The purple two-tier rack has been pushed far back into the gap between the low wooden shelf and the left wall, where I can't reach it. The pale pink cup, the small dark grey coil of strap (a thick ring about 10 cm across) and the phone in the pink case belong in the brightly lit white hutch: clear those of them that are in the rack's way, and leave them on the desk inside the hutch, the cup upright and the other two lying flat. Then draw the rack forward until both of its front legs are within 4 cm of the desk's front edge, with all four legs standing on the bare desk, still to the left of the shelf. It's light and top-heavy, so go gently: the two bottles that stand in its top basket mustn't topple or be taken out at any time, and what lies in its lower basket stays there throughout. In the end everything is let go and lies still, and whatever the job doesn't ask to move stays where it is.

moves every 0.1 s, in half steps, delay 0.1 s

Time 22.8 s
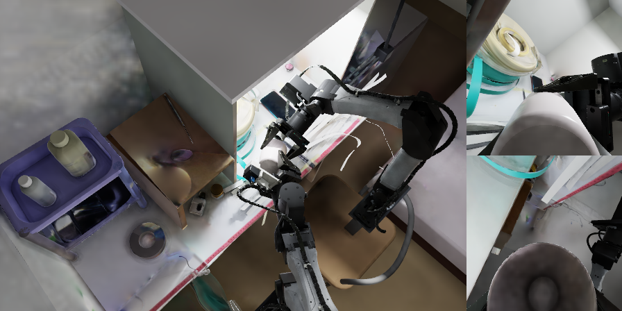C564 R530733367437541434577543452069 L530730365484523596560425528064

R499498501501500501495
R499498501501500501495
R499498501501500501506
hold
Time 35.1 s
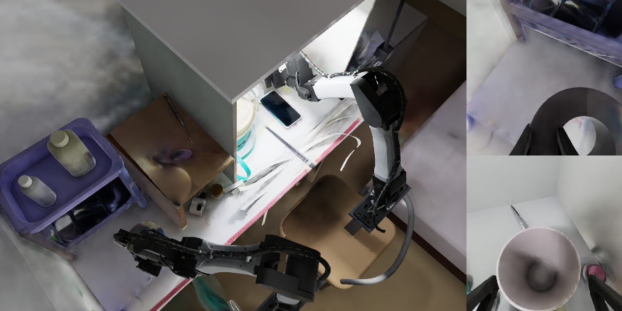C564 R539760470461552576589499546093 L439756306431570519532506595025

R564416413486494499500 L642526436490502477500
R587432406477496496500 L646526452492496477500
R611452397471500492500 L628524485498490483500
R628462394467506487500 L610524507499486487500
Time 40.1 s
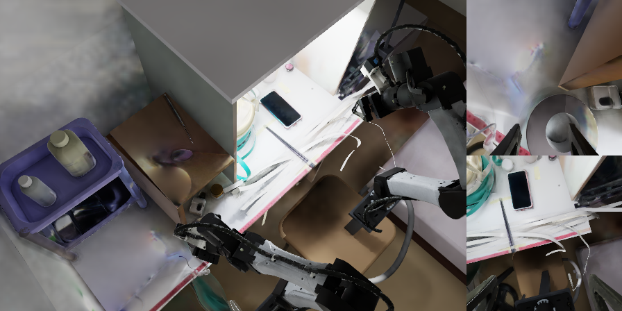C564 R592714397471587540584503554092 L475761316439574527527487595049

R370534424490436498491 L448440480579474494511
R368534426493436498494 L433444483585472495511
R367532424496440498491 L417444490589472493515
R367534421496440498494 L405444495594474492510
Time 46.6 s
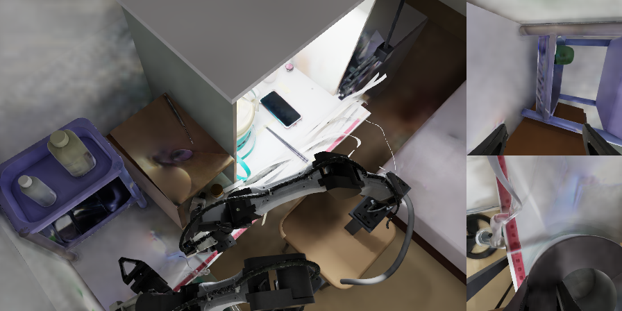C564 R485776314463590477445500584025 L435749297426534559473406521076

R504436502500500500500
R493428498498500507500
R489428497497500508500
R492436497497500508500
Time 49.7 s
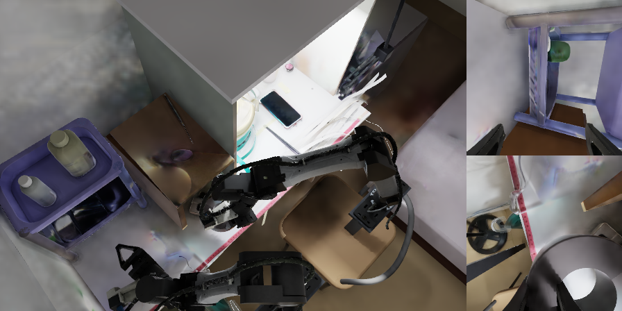C564 R500752327460589476452503588025 L432749308426530560478405521084

R614432593497534506500 L467532594508506509505
R618444598500538506500 L463520581508504512500
R618458609503546506500 L467508555507502513500
R613468619503552506500 L470504539507502510500
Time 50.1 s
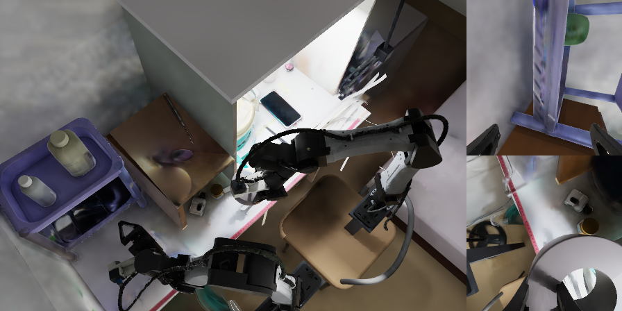C564 R519740342452586481467502594025 L429758324431530566477405519092

R604480630503560506500 L479496519504500510500
R600492637504566504500 L487492509503498509500
R591500642506572503500 L496490504503498506500
R584504646506576503500 L498492504
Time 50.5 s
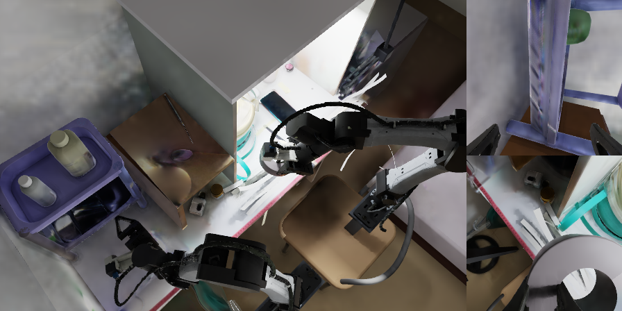C564 R536736362444583497496501600025 L426759327431527567479404518092

R578508651504580504500 L498494504
R573512656504582504500 L498494504
R568514658504580504500 L500496503
R561514659505580506500
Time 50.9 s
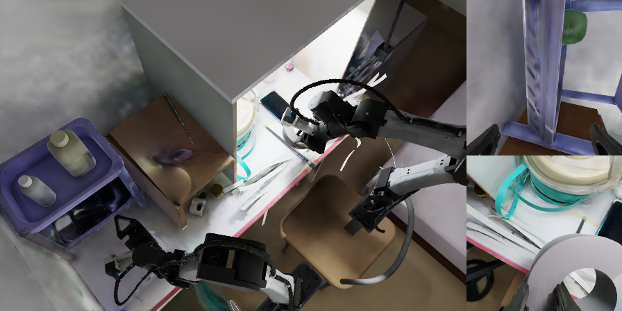C564 R550739386447583520536500593025 L426758328430526567481403517092

R552518662503574503500
R543528664500572500500
R526536667497564497500 L503506500
R512528669499558499500 L503504500
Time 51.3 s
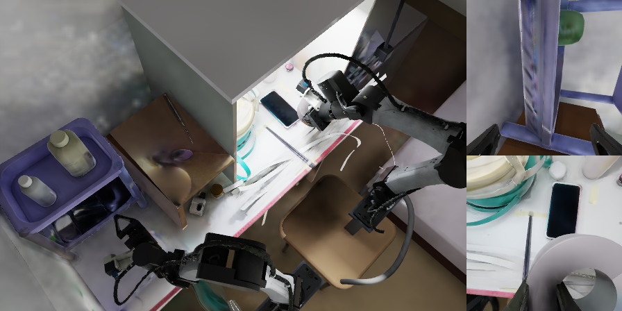C564 R561747413463585537571500570025 L425758328430525567482403517092

R495524671501548501500 L503504500
R489532668503542500500 L503504500
R484540651503534500500 L503504500
R482544637503528500500 L503504500
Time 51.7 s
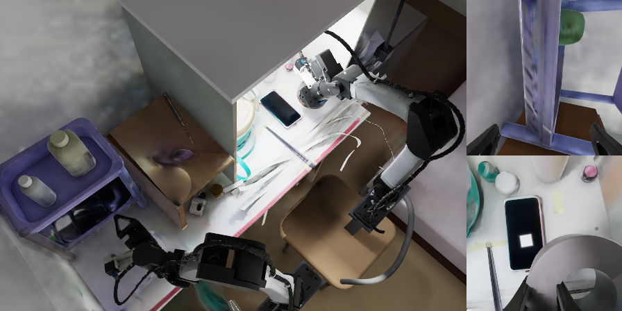C564 R560754435472587540583501555025 L425758328430525567482403517092

R485542607503522500500 L503504500
R487540586504518502500
R497542549504514499500
R505544526500510497500 L501504499
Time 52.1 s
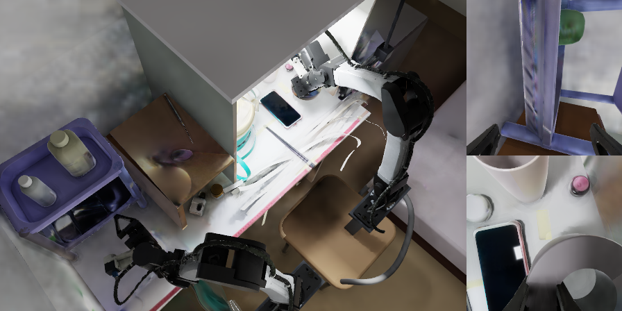C564 R558763448476588540587502548025 L425758328430525567482403517092

R508528517502508496500
R511520512502508496500
R511518509500508494500
R511516509499508496500
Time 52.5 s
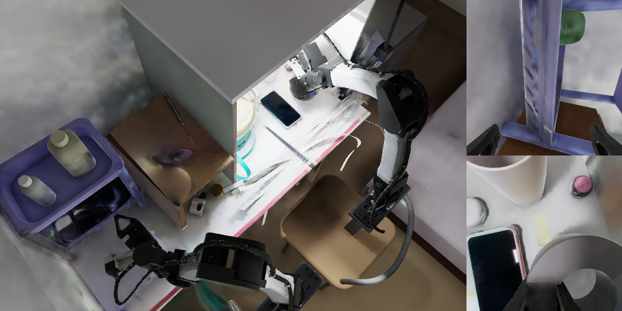C564 R557765450475588541588502548025 L425758328430525567482403517092

R511516509499508496500
R511516509499508496500
R510512507499508496500
R507506507500506497500
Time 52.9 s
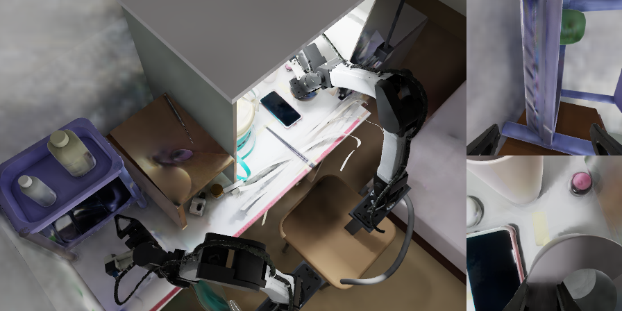C564 R558767450477588541589501546025 L426758328430525567481403517092

R503498506
R501496504
R500496503
R497496503
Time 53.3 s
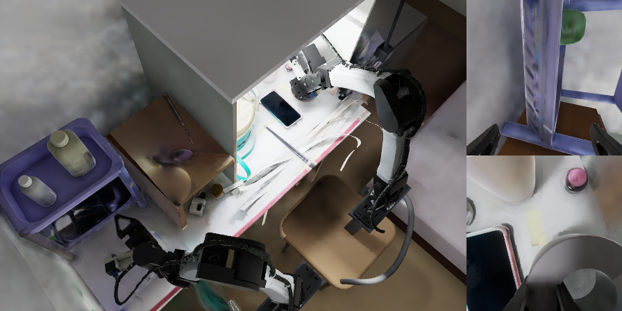C564 R559768451479589541590500544025 L426758328430525567481403517092

R497496503
R497496503
R497496503
R499496501
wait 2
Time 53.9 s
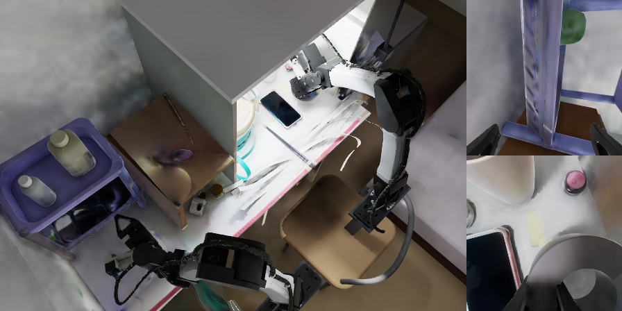C564 R558768451479588542590500544025 L426758328430525567481403517092

hold
R499512501 L488506511
R496526504496498498500 L475514520500496500500
R496538504 L461518534
R497542503496500498500 L452512545
R500536497496500498500 L447502546500500506500
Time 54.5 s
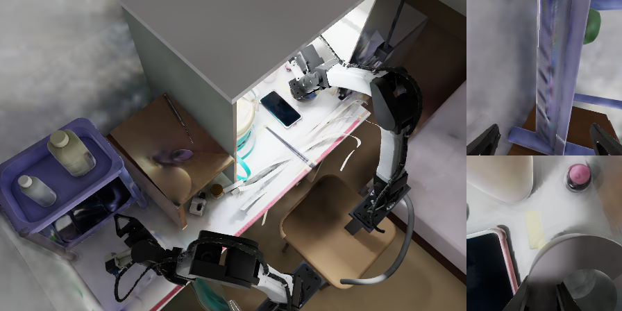C564 R558771452480590540590500544025 L423764331431528566478404518092

R502532493 L446502545501500507500
R503526492 L452500539
R505520490 L459502535
R503518489 L466496531
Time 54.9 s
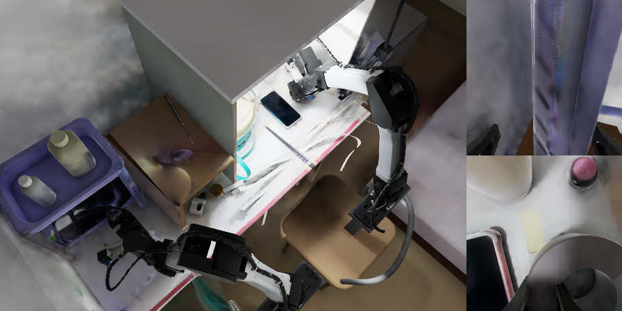C564 R558774452480590540590500544025 L416767337431527567480404518092

R505518487 L469488529
R505518487 L477484519
R506518486 L484486512
R505514487496498498526 L490488507503500503495
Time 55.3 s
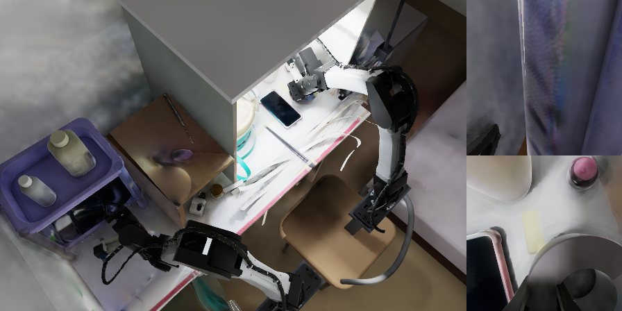C564 R558775452480590540590500544025 L413767341430527567480404518092

R502508493496498498526 L491490505503500503495
R500504497497498500516 L490488507501500504490
R502504496 L490486507501500504490
R500504497 L491484505501500504490
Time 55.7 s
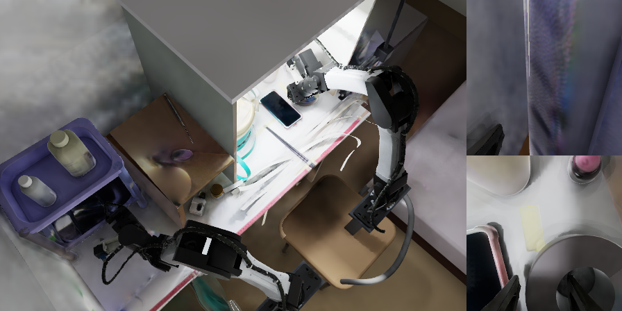C564 R558776451481590539590500544049 L413767341430527567480404518082

R502504496 L496490504500500503490
R502502496 L500496503501500501490
R501502499 L500498503500500500490
L499496501500500500490
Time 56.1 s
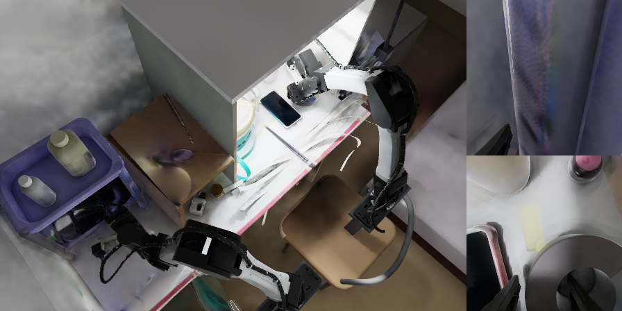C564 R558776451481590539590500544049 L412766341430526567481403517066

L500498500500500500490
L500498500500500500490
L500500500500500500490
L500500500500500500490
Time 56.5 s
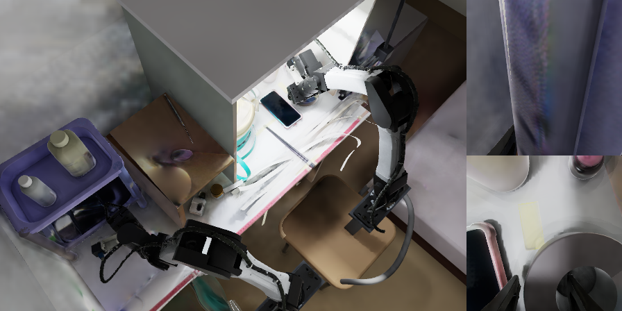C564 R559777451481591538590500545049 L412766342430526567481403517049

R499496501 L500498500500500500490
R499496501 L500498500501500501490
R499496501 L500498500503500500490
R499496501 L500498500506498497495
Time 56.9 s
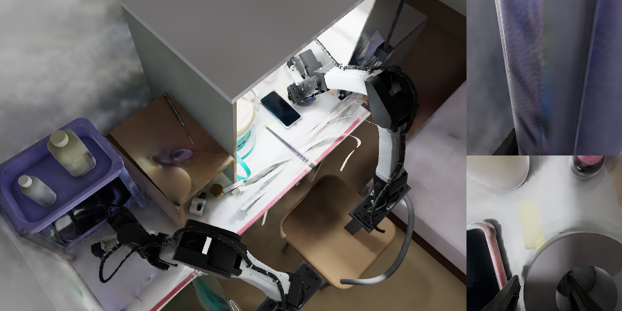C564 R559777451481591538590500545049 L412766342430526567483403520046

R499496501 L500496500506498497495
R499496501 L500498500506498497495
R499496501 L500498500506498497505
R499496501 L500498500506498497500
R499496501
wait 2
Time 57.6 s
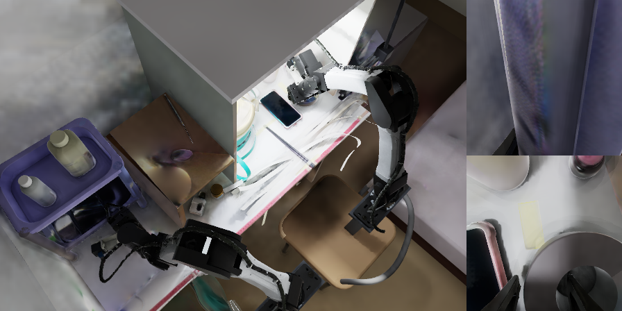C564 R559777451481591538590500545049 L412766342430526566483403520046

hold
hold
hold
hold
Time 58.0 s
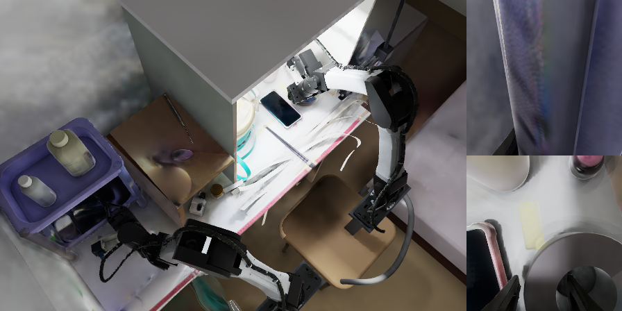C564 R559777451481591538590500545049 L412766342430525566483403519046

hold
hold
R503488494497500497500 L509494492501502499500
R506478489492500494500 L517488486501502501500
R503454494493500495500 L526486478
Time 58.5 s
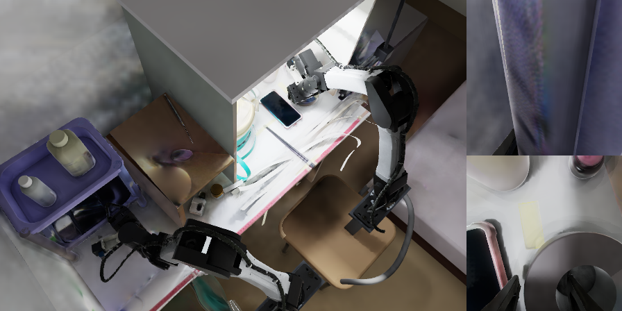C564 R559776451481591537590500545049 L412766342429524566484403518046

R499436501497500497500 L532484470
R502428496500502500500 L534480463
R508422488 L534478460
R521426461 L531476460494504500500
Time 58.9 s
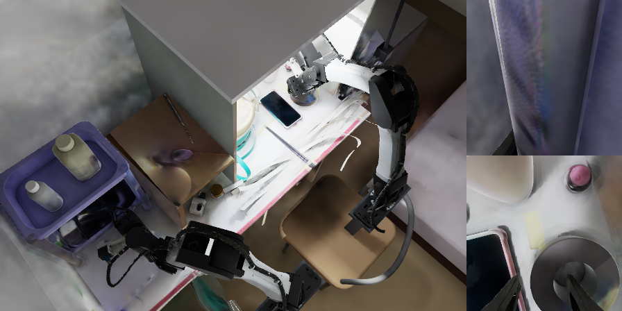C564 R558768452482592536590500545049 L417766339429523566484403517046

R533430442 L533476462496504501500
R541434424 L534476463494506503500
R547444413 L534476463493506504500
R543454420 L534478463494506505500
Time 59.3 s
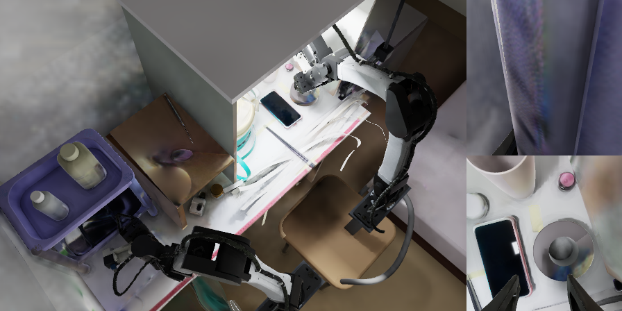C564 R562755445481590538590500545049 L422765333429524566482403516046

R537462425496502498500 L532478464494506505500
R528474442499502499500 L534478463494506505500
R522482453 L535480465494506505500
R514494468 L535480465495506507500
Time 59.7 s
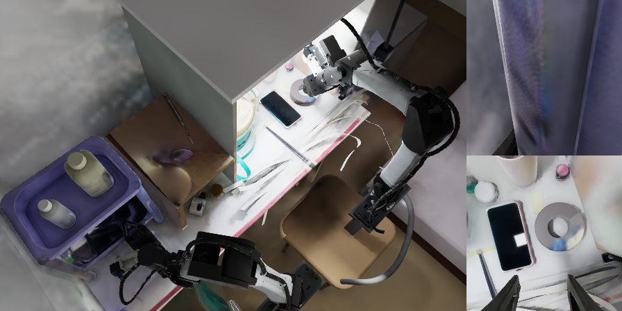C564 R567746436480590539589501545049 L427765328429525566481403516046

R511504479 L535482465495506507500
R509510486 L534482466494508508500
R508510488 L535482465494508505500
R508510488 L535482465494506505500
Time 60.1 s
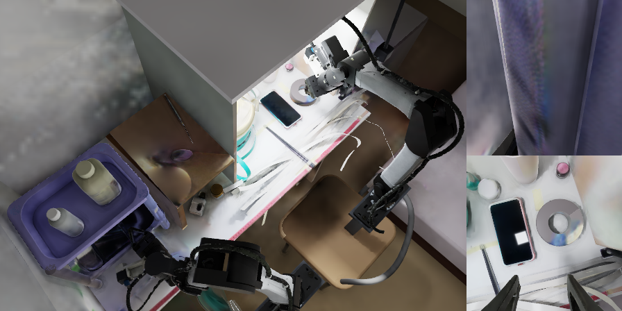C564 R567745435480590539589501545049 L432765323429525566481403516046

R506508489 L535484465494506505500
R504502496 L535486465493506507500
L535486465493508507500
L537488463493508507500
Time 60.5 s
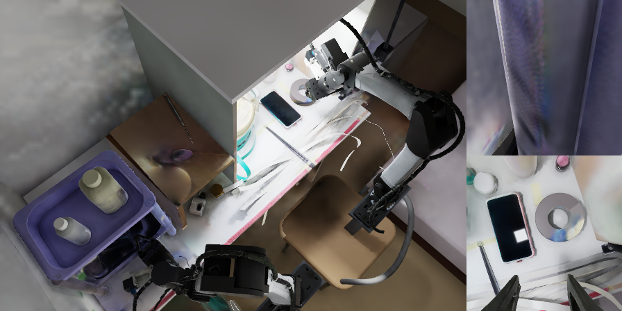C564 R568747433481591538590500544049 L437764318430525566480403516046

L535488465493508507500
L537490466493506507500
L537490466493506507500
L538492465491506508500
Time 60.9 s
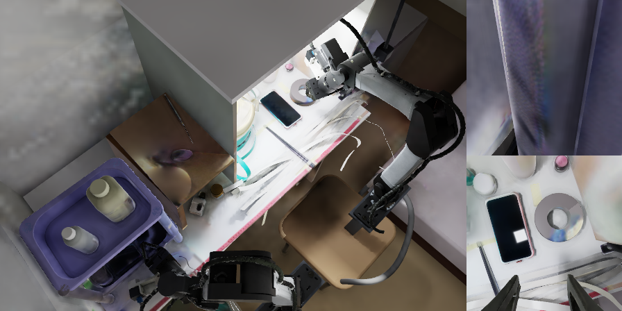C564 R568746433481591538590500544049 L442764312430525567480403516046

L538492465493506507500
L538492465491508508500
L535490465493508510500
L535494465491508511500
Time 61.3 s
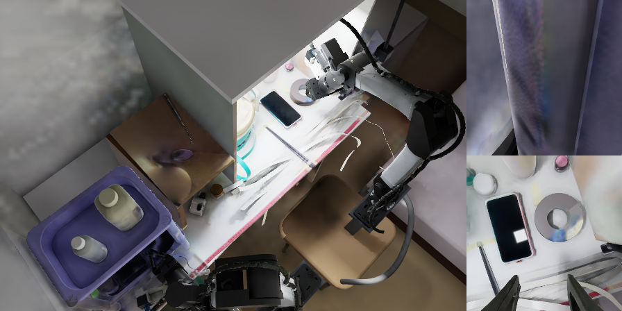C564 R568746433481591538590500544049 L448764307430525567480403515046

L535498467490506510500
L535504467490506510500
L535508467490506507500
L534512466491506505500
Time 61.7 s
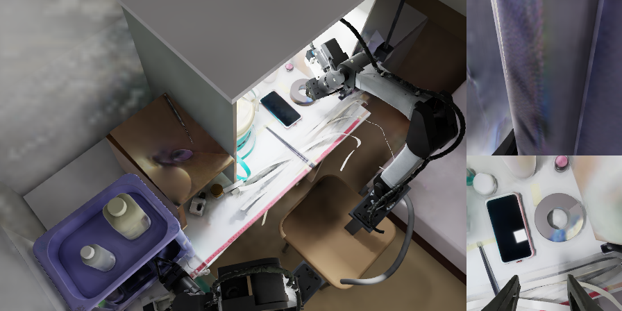C564 R568746433481591538590500544049 L452765302430524567481403516046

L534514469493504504500
L528516471493502501500
L525516474494502500500
L519514482493502498500
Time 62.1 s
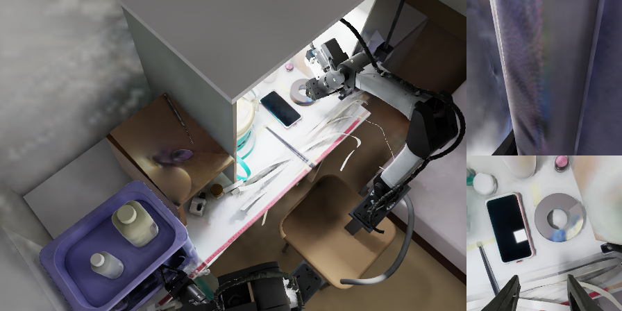C564 R568746433481591538590500544049 L455765297429523566483403516046

L517514489494502497500
L513514493494504497500
L512514495494504497500
L513514496494504497500
L513514496494504497500
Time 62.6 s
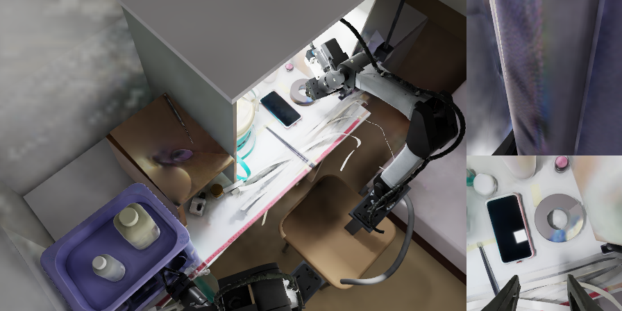C564 R568746433481591538590500544049 L456765296428523566484403516046

L511512498494502497539
L510512499494502497539
L507508505491504503523
L503502506488508511500
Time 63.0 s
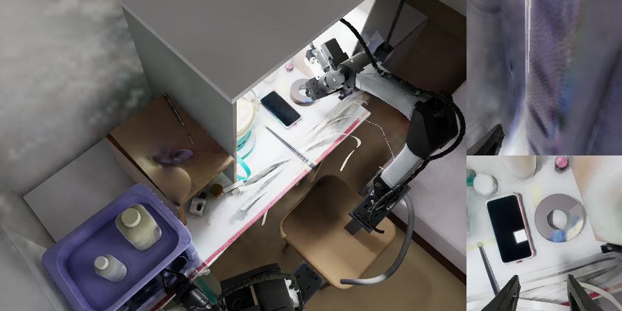C564 R568746433481591538590500544049 L457767295429526565477404513084

L500500506488506514500
L498498504488506514500
L497498503490504512500
L497498500491504511500
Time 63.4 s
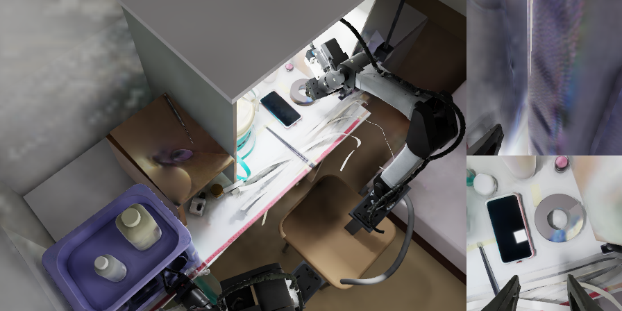C564 R568746433481591538590500544049 L458767295429526566478404515085

L497498500493502507500
hold
hold
hold
